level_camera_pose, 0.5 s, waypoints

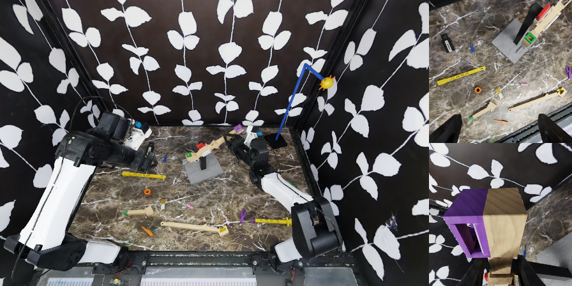R 62 631 548, -59 10 80, 35 93 14, 37. L -238 560 383, 25 87 43, 91 -6 -41, 85. Camera 892, 1 77 64, 100 -1 0
R515658387441510580535593514037 L440640346525587543591494459085

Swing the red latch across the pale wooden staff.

R522655376435503576543584534037 L454640365531582548589457516036
